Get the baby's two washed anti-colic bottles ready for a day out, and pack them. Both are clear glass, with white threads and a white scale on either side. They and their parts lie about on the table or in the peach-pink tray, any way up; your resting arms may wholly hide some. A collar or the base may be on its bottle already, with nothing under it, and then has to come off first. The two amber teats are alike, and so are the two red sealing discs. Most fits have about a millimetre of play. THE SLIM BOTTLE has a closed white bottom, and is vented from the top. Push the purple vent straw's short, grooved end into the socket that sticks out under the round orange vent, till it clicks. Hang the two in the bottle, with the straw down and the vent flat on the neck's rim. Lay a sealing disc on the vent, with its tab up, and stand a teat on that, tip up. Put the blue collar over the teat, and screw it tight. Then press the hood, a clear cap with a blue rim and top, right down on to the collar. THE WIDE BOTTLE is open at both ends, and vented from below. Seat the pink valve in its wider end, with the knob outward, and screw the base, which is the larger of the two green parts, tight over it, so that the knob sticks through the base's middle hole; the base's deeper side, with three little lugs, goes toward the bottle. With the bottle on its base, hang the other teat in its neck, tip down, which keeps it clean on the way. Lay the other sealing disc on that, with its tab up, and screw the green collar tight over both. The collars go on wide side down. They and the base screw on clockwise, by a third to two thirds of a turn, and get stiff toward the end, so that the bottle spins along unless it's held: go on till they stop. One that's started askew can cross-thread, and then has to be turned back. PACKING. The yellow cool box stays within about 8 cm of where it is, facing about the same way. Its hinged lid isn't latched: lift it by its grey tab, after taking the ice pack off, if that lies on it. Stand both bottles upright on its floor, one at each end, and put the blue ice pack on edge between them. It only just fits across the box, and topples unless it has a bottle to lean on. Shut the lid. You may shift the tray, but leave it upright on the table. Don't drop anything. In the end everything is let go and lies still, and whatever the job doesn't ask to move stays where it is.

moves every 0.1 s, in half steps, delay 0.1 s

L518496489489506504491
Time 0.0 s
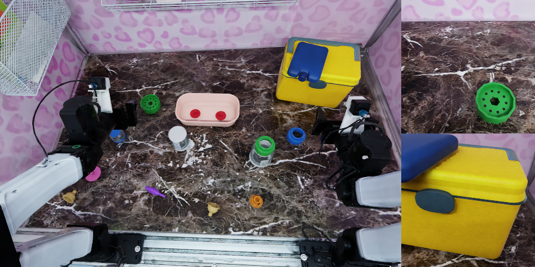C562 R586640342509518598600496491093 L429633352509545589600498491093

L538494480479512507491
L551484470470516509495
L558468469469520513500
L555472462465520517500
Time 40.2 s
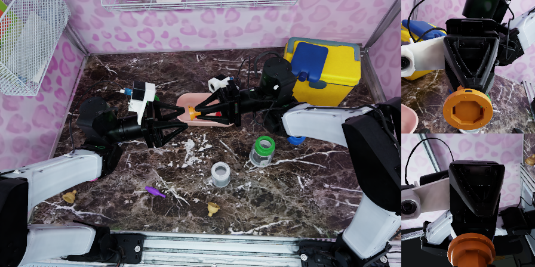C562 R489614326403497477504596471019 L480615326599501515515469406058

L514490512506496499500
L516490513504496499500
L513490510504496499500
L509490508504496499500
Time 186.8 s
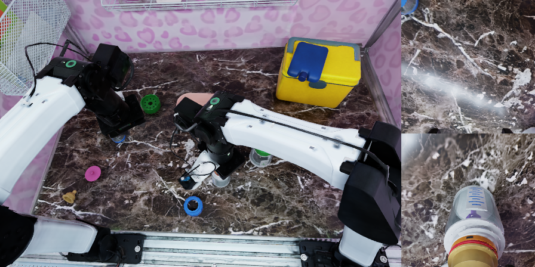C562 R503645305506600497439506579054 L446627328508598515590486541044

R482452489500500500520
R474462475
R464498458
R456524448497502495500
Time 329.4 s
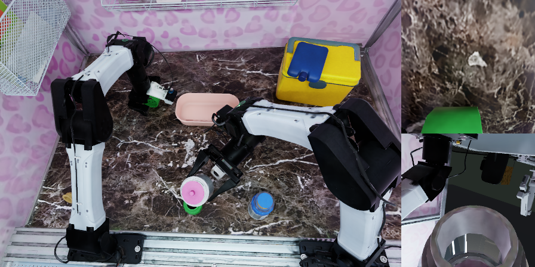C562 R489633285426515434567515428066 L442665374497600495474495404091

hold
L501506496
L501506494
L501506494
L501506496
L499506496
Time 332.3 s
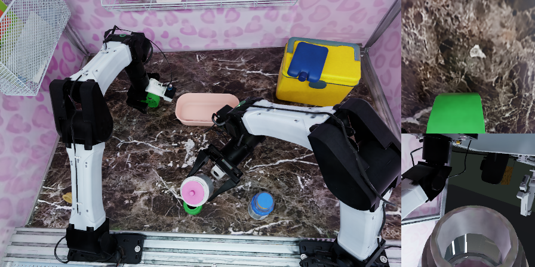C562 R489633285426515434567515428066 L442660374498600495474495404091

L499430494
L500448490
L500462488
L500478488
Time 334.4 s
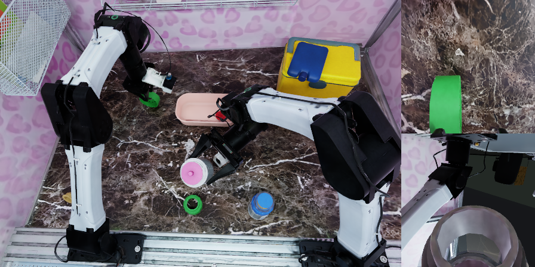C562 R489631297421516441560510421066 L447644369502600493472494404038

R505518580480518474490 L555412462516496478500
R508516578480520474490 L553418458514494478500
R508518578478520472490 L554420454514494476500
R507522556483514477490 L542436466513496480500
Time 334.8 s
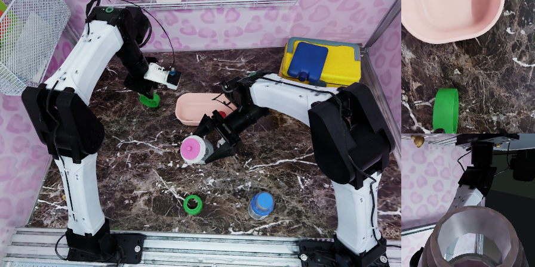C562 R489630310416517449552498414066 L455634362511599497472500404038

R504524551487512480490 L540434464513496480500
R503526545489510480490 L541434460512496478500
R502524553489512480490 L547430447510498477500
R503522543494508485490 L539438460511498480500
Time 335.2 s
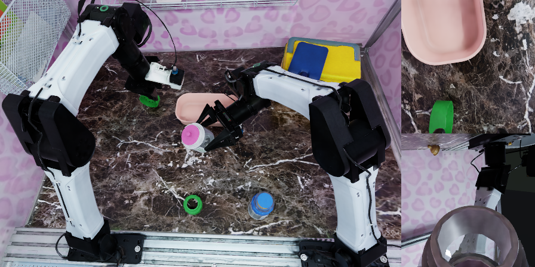C562 R490630318414520453545488412066 L460627355519598499473504404038

R504524535494508487490 L540436454511498480500
R504526527496506487490 L537440445510498477500
R502526527496506487490 L539438433508498475500
R500524524500504490490 L532444452509498479500
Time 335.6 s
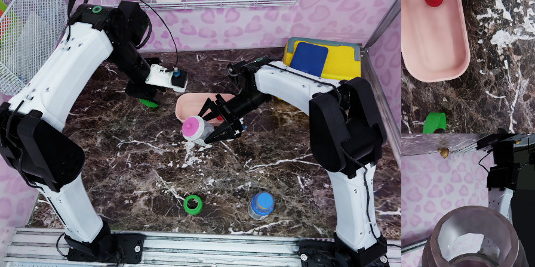C562 R490630323413521456541483411066 L465620346527596499473507404038

R501522520501502492490 L534442451510498477500
R502522514501502492490 L533450447508498477500
R502524511501500494490 L532454440506498477500
R503524509501500494490 L528454452509500479500
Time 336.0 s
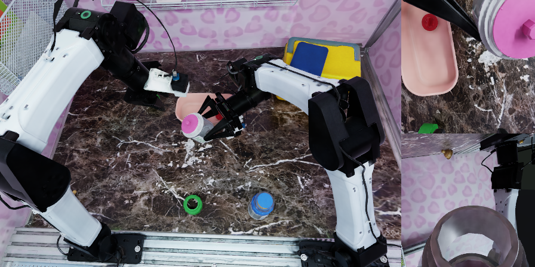C562 R490630324413522457540482410066 L468614337534594500473510404038

R503522509501500494490 L524456461509498481500
R503520505501500494490 L521464469509498483500
R504510503 L519470471507498485500
R502504502 L516472474507500485500
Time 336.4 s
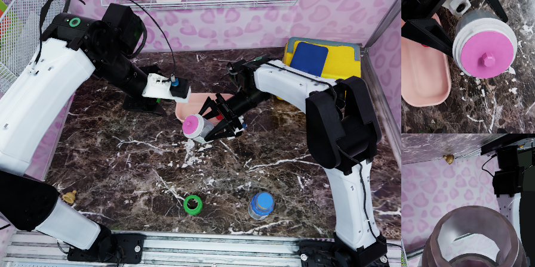C562 R490633325413524457539480410066 L471610331540592501473512404038

L514472478507498485500
L513476482508498487500
L513476484508498487500
L513476484508500489500
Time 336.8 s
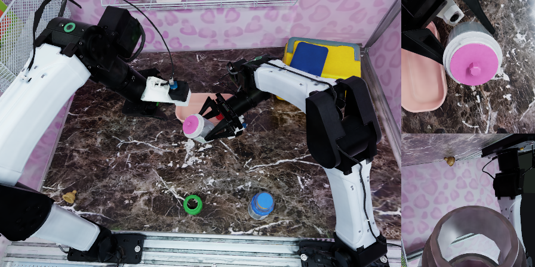C562 R490633325413525457539481410066 L472608327543590500474513404038

L513474484508500489500
L511476484508500489500
L510480485508498489500
L508482491508498491500
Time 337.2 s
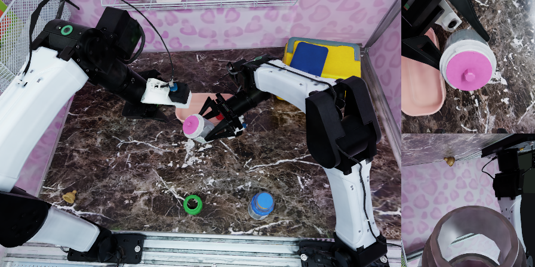C562 R490633325413525457539481410066 L473607325545589500473514405038

L507482495508498491500
L508484499508498491500
L506484499507498493500
L506484499507498493500
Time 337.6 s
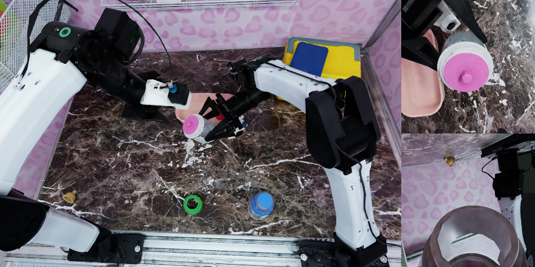C562 R490633325413525457539481410066 L473607325545589500474514404038

L506484499507500493500
L504490499505500495500
L502496500
hold
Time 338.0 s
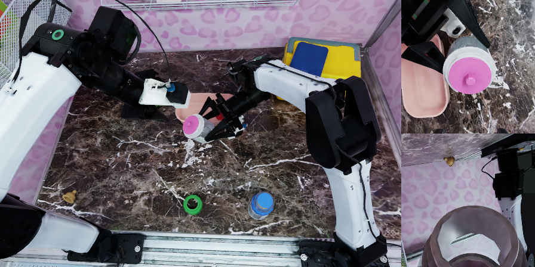C562 R490633325413525457539481410066 L473605324548588504475518405038

hold
hold
hold
L512522502
L522542504502498502500
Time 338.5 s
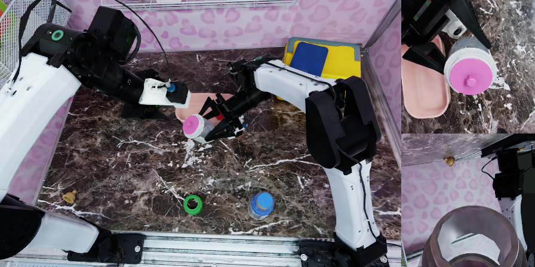C562 R490633325413525457539481410066 L474605324548587504475518405038

L530552505
L529544511506496501500
L515522519510494500500
L511514520510494502500
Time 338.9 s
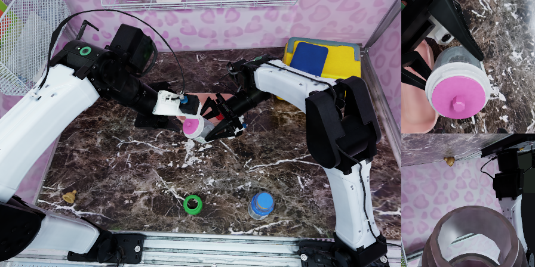C562 R490633325413525457539481410066 L479614323548588500474514405038

L507512519510496502500
L508516515510496504500
L506522513508496503500
L504516513507496505500
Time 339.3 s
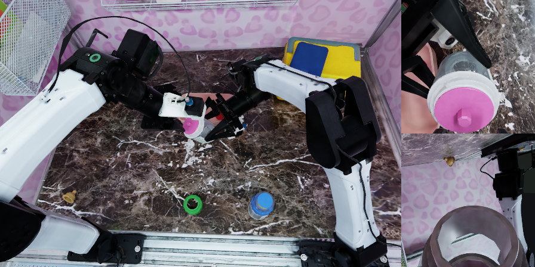C562 R490633325413525457539481410066 L481617324549587502474516405038

L504512515508496503500
L504510515508496503500
L502516512505498505500
L500512512505498505500
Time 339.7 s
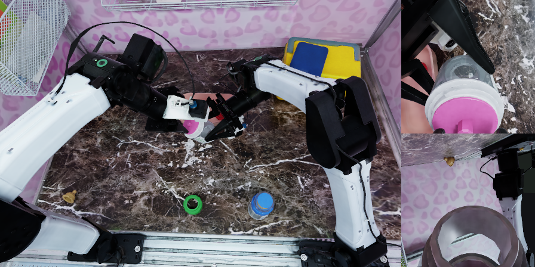C562 R490633325413525457539481410066 L482619324550587503475517405038

L500512512505498505500
L498514512503496507500
L496514510503496507500
L496512512503496507500
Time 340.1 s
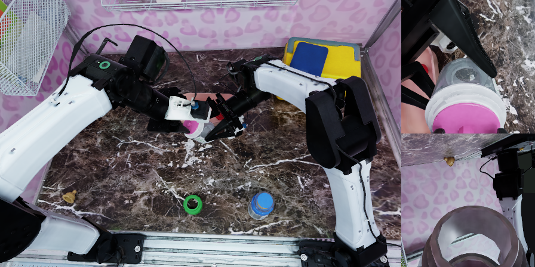C562 R490633325413525457539481410066 L483619324550587503475518405038

L494512511503498507500
L494510511503498507500
L494510509503498507500
L494510509503498507500
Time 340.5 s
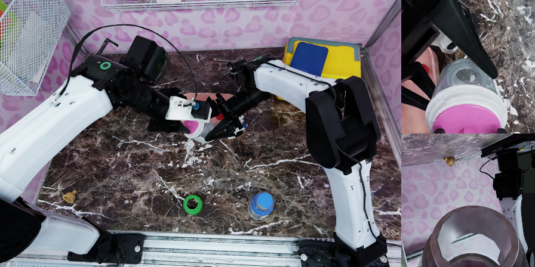C562 R490633325413525457539481410066 L483620325550587504475518405038

L494510509501498506500
L497508506
L499508504
hold
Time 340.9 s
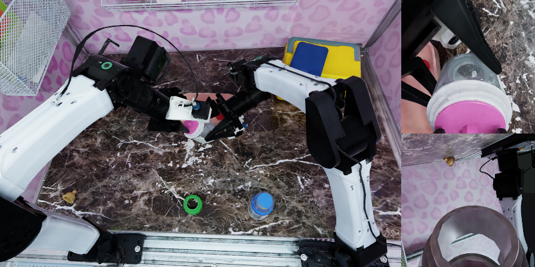C562 R490633325413525457539481410066 L483621325548588505476519405038

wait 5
L500496500
L500496500
L500496500
hold
hold
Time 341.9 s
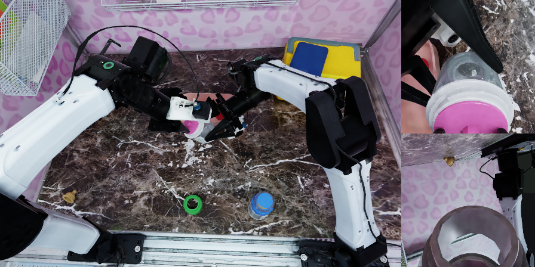C562 R490633325413525457539481410066 L483621326547588505476518405038

hold
L500500498500500500469
L500500498500500500469
L500500498500500500486
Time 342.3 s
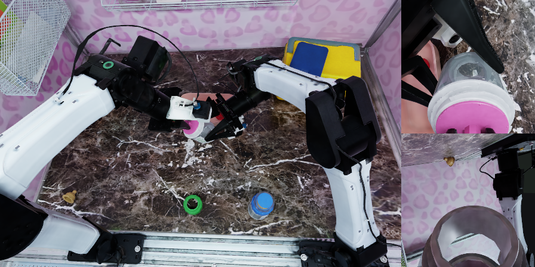C562 R490633325413525457539481410066 L483621326547588505476518405016

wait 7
R518484515502506500490 L492492499
R537468532502512500490 L486486498
R545460538502516500490 L484482497500498502500
R559448550502520500490 L478494488497498508500
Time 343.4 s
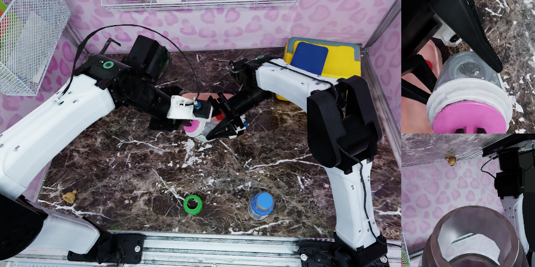C562 R492633327412525458537479409066 L483620326548587506476520405010

R563436551504520503490 L468512483492494515500
R552428539504516501490 L468516487493494515500
R551426533504516501490 L467538489492490523500
R554426531504516501490 L466560486491486529500
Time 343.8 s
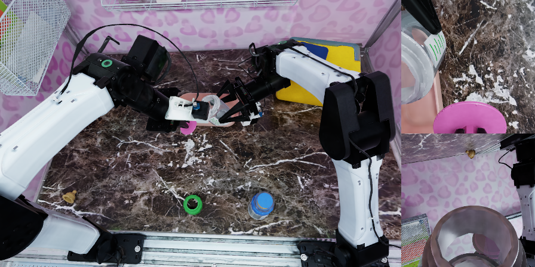C562 R501628337408525469526479406066 L481621325544590505476517404010

R552428527504516501490 L466572486489484531500
R548428526506514501490 L468586487488484535500
R542434519504512501490 L469592493488482535500
R532440513504510501490 L470590495490482535500
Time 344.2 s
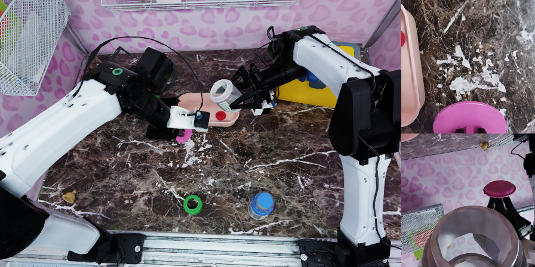C562 R509621344406525477518479404066 L477630323530595503480509402010

R525452506502508500490 L470592497490482535500
R522460504502506500490 L470592497492480535500
R516460501 L472586498493482533500
R510464500 L472580498493484529500
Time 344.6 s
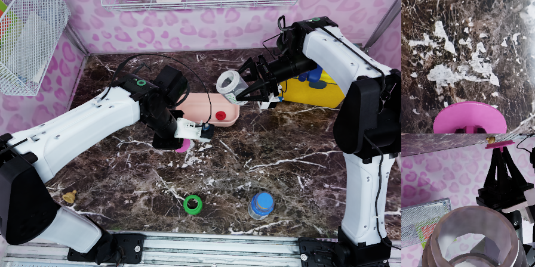C562 R513617347405525481514480403066 L475643322514599499487501401010

R507474495 L476570498494486525500
R505484495 L476562498495488521500
R505488495 L478554496495490519500
R505488495 L481546495497494516500
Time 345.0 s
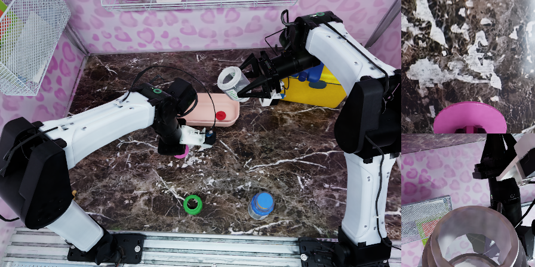C562 R513615347405525481514480403066 L473653322504600497493497400010

R505488497 L485538493498496512500
R505488497 L485534493496496510500
R503488496 L485534493496496510500
R501488496 L485534493494498509500
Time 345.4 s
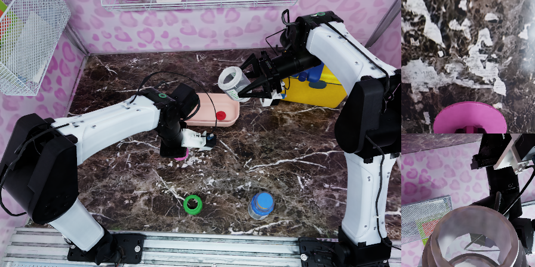C562 R514615347405525482513480403066 L473657322501600497495497400010

R501488496 L485528492494498509500
R501490496 L485526492495498507500
R500492498 L485526490497498508500
R500496498 L485526490497500508500
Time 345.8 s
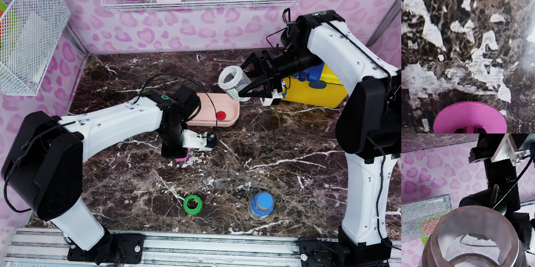C562 R514614346405525482513481403066 L473659322500600497496497400010

L485522490495500507500
L487518490495500507500
L485516490495500507500
L485514490495500507500
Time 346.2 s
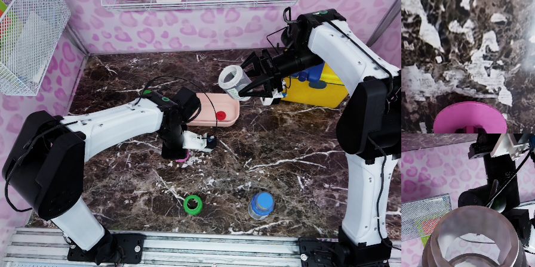C562 R514613346405525482513481403066 L472661322500600497496497400010

L485514490495500507500
L487512490495500507500
L491508492
L493504495
L495500495
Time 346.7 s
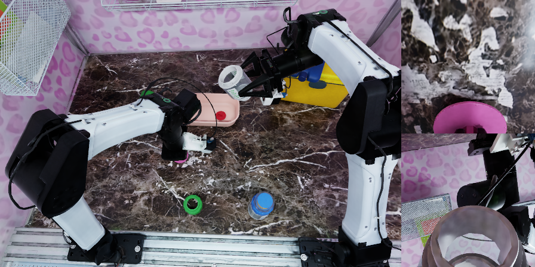C562 R514613346405525482513481403066 L472662322498600496496496400010

L497500495
L497500495
hold
hold
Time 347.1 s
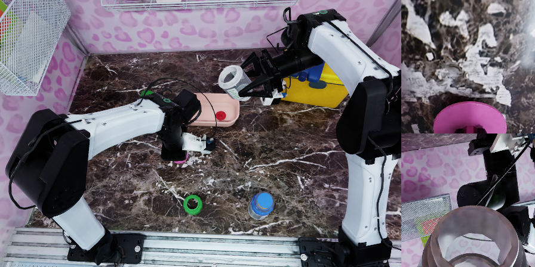C562 R514613346405525482513481403066 L471662321497600495496495400010

hold
L500502500
L500506500
L500510500
L502512502
L503512505
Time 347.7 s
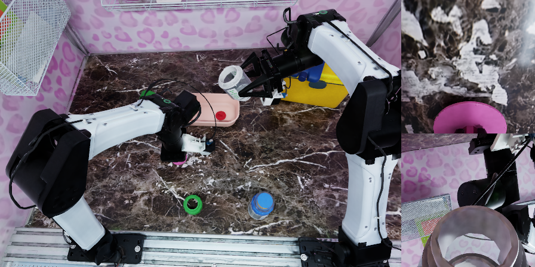C562 R514613346405525482513481403066 L470663320496600494496494400010

L507512509
L507510509505500497500
L507510509505500497500
L507512509505500497500
